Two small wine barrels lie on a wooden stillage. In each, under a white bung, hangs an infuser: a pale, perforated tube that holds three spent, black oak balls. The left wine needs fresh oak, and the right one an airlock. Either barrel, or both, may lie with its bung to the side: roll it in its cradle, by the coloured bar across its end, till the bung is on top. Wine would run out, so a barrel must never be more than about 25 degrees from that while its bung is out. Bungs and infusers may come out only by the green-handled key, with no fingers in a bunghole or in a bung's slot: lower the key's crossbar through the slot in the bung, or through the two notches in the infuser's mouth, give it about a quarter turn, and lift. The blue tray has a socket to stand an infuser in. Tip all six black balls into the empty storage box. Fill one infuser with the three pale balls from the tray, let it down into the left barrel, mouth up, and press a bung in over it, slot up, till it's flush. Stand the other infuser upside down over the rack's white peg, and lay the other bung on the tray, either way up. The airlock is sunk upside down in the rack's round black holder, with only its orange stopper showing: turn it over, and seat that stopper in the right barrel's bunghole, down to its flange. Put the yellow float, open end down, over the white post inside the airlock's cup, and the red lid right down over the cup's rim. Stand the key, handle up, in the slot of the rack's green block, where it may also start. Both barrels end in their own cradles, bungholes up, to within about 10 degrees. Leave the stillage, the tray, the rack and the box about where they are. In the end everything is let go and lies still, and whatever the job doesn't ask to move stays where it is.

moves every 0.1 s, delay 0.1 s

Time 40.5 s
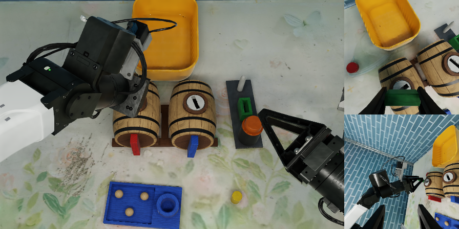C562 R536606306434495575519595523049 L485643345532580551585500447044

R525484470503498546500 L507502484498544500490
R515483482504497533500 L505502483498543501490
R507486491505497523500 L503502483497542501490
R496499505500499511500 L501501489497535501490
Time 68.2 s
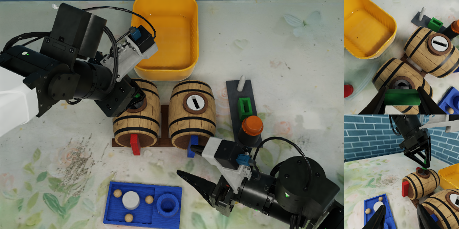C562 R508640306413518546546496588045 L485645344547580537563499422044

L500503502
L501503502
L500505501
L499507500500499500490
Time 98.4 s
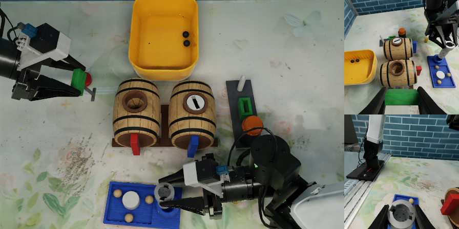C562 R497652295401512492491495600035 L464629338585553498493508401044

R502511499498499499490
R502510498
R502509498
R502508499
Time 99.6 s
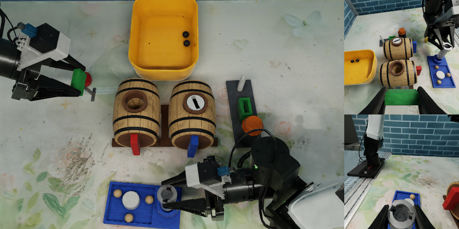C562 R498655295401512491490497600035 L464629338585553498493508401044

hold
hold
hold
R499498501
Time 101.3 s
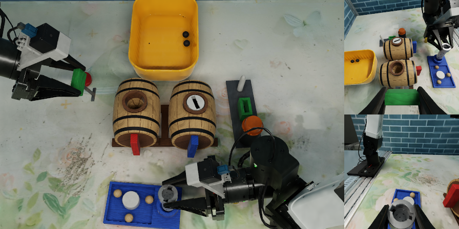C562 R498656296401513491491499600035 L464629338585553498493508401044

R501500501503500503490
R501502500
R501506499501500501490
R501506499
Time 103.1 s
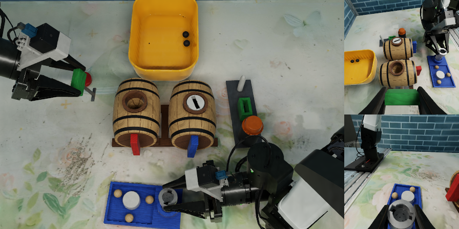C562 R498663296401513491491498600035 L464629338585553498493508401044

hold
hold
hold
hold
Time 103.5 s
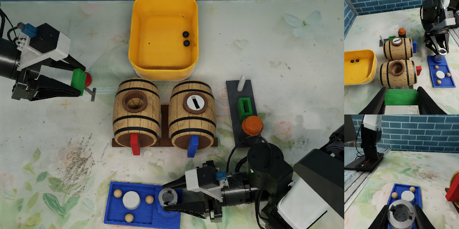C562 R498663296401512491491497600035 L464629338585553498493508401044

R500501500499500500518
R500501500499500500518
R500501499499500500516
hold
hold
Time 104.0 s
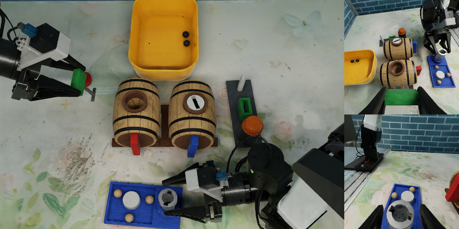C562 R498663296401512491491496599051 L464629338585553498493508401044

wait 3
R502496499500499500500
R504492498
R508481497500498500500
R511470498
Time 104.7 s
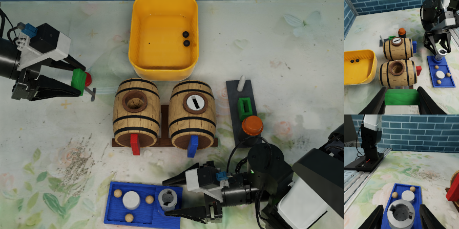C562 R499662296401512491490498600051 L464629338585553498493508401044

R513471501496500498500
R514482501489502493500
R511504498474506485500
R509517496463509479500
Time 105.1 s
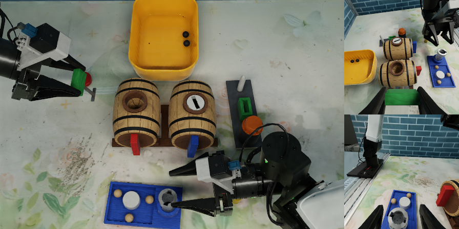C562 R502652297401512493493499600051 L464629338585553498493508401044

R505523494452515472500
R504523494445520466500
R499512493445524463493
R498508491446526461493
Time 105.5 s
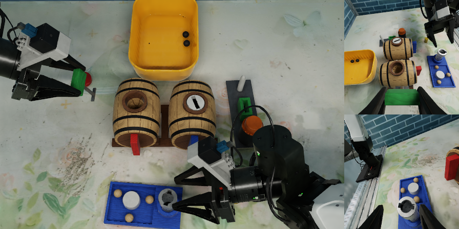C562 R502655296406535496512544589049 L464629338585553498493508401044

R499508489450529457493
R502510488453531454500
R505513487459533451495
R508516488463535449500
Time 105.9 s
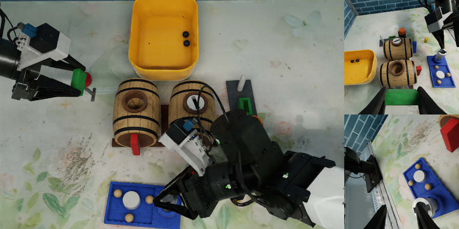C562 R496652294420560495545565561041 L464629338585553498493508401044

R511522487469536446494
R514523488476537444500
R515522490485536443494
R517521492492535442500
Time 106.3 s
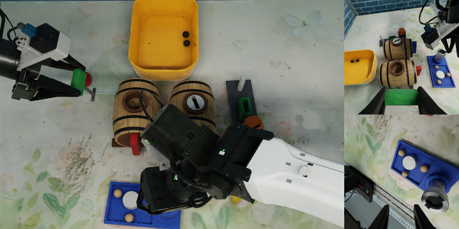C562 R490657291459591491589542518033 L464629338585553498493508401044

R510524495501530447495
R503525498507526453500
R498525498509518463500
R495522500510513472500
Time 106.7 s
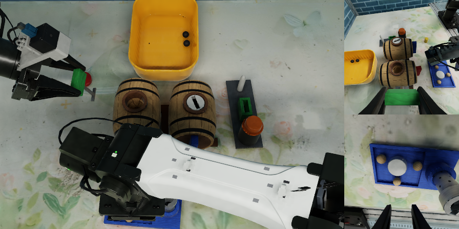C562 R483666290494600495600506498029 L464629338585553498493508401044

R499514501508508482500
R500506502507504489500
R506498502505502492500
R508494502504501494500
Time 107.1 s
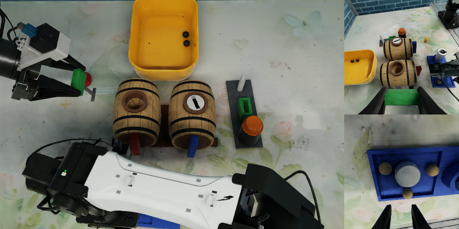C562 R477673290508600501599492489029 L464629338585553498493508401044

R510494501503500494500
R511495500502499494500
R511495500502499494500
R511495500502499494500
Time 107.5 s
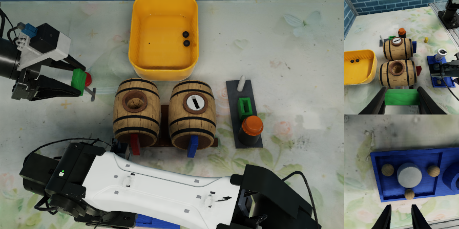C562 R477673290508600502599492488029 L464629338585553498493508401044

R509495500501499494500
R507497499501499496500
R505499499
R505501499
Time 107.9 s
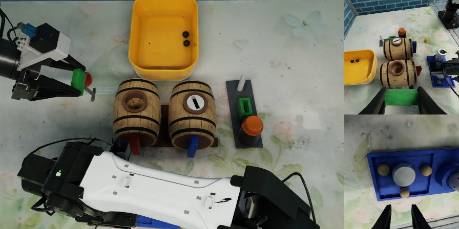C562 R479672290512599504599489489029 L464629338585553498493508401044

R503501499
R502501499
hold
hold
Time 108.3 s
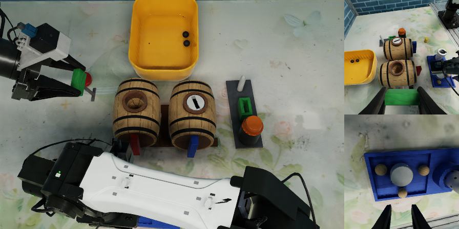C562 R479672290513599504599487489029 L464629338585553498493508401044

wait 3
R498499500
R498499500
R498499501
R498499501
R498502501
R497504502500500502500
R498509503
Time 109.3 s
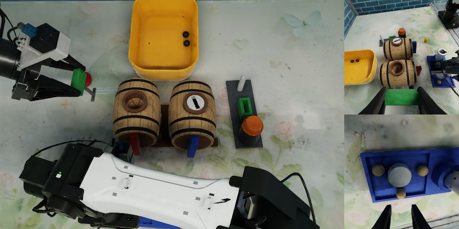C562 R480672290514599504598487489029 L464629338585553498493508401044

R500513503
R500512504
R498509504
R496507504
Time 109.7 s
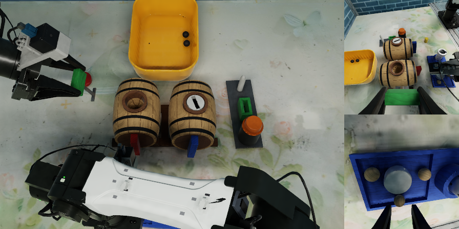C562 R481677290515599504598486489029 L464629338585553498493508401044

R497508504
R499507503
R500506503500500501500
R500504502
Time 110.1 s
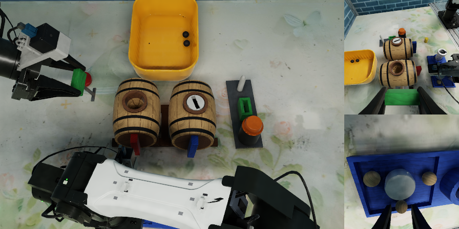C562 R481679290514599504598487489029 L464629338585553498493508401044

R499502502
R499501502
R499501502
R499501502
R499501502
hold
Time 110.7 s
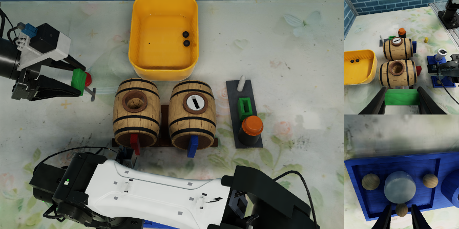C562 R481679290514599505599487489029 L464629338585553498493508401044

hold
hold
hold
R500500500499500500481
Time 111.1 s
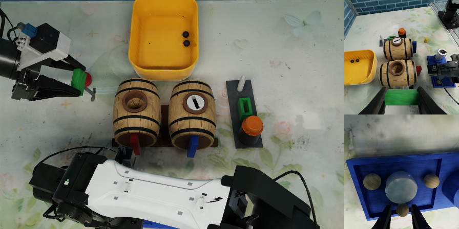C562 R481679290513599504599487490029 L464629338585553498493508401044

R500500500499500500481
R500500500500500500490
R500500500500500500495
R500500500500500500495
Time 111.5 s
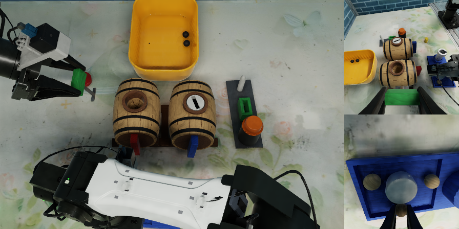C562 R481679290513599504599487490015 L464629338585553498493508401044

R500500500500500500495
R500500500500500500505
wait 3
R500496500
R499493500
R498483500
R496474500
R493470501500499502500
R493472501500498504500
R500471501499495505500
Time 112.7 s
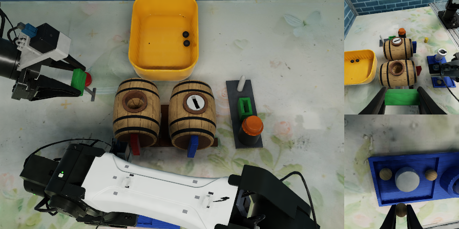C562 R477672291509599505599491490015 L464629338585553498493508401044

R504466503499492508500
R519450506499490510500
R533438507499489511500
R546447507498491510500
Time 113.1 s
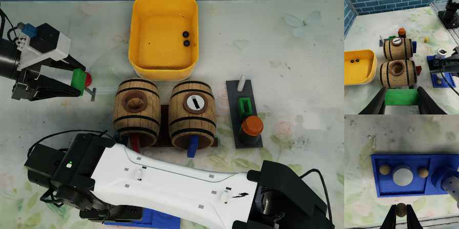C562 R481666292506600503600494496015 L464629338585553498493508401044

R553465505498494507500
R544489500498496502500
R528502498498497501500
R509502499500498502500
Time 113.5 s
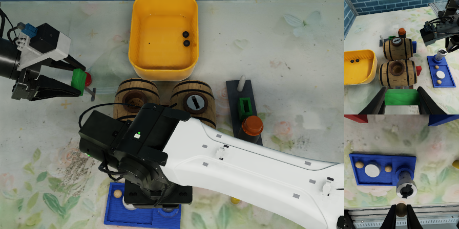C562 R499657294503600500600497499015 L464629338585553498493508401044

R500498499500498504500
R496492500501498505500
R496491499502499505500
R497491499502499504500
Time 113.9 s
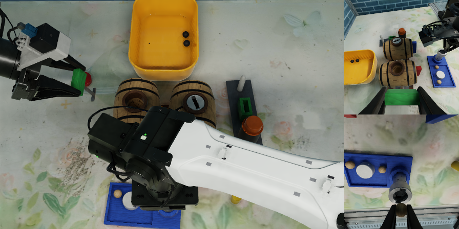C562 R500659294503600498600497501015 L464629338585553498493508401044

R498491499502499503500
R498491500501500503500
R499495500
R499498500
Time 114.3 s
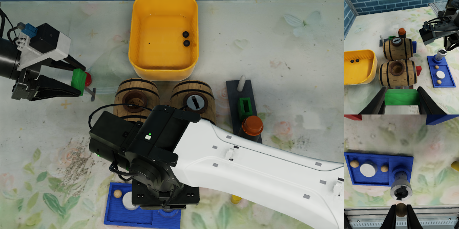C562 R500657294501600499600499501015 L464629338585553498493508401044

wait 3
R500502501
R499503503501499500500
R499506504
R500509506
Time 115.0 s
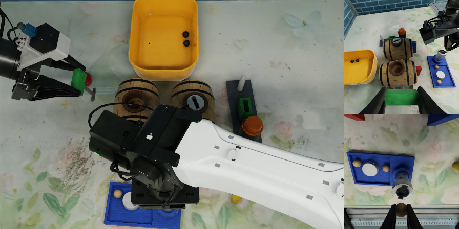C562 R499657294499600500600501502015 L464629338585553498493508401044

R501511506
R500511506500500499500
R501511505
R501512503
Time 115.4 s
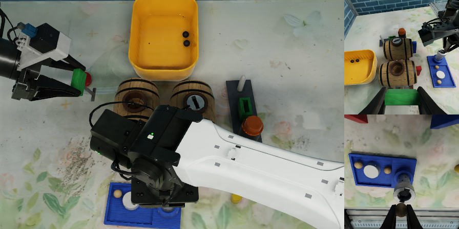C562 R499658295498600501600502503015 L464629338585553498493508401044

R503512501
R503512500
R503510501
R502508501
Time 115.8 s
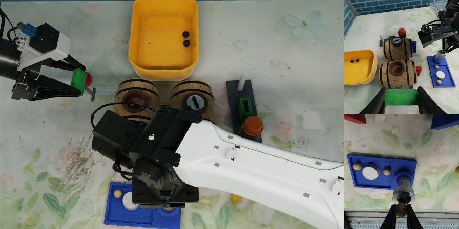C562 R499659295498600500600502503015 L464629338585553498493508401044

R501506501
R502506501
R502506501
R502506501
R502506501499501498514
R502506501499501498513
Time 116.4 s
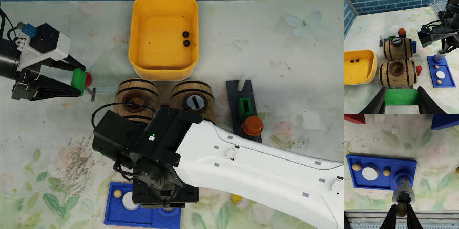C562 R499659295498600500600502502019 L464629338585553498493508401044

R501505500499500498509
R501504500
hold
hold
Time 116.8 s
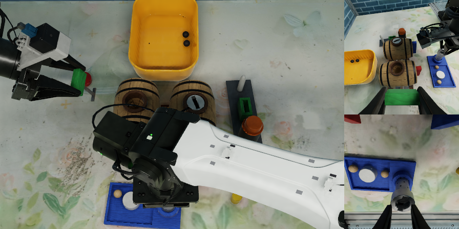C562 R500661295499600500600501502028 L464629338585553498493508401044

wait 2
R499495500
R499491500
R499483500
R499476500501499500500
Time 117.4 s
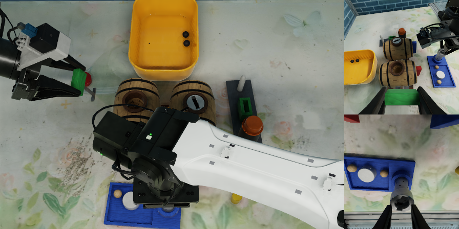C562 R500660295500600499600500502028 L464629338585553498493508401044

R500472500500493500500
R503470498500488498500
R492460504503476501500
R481451510505467504500
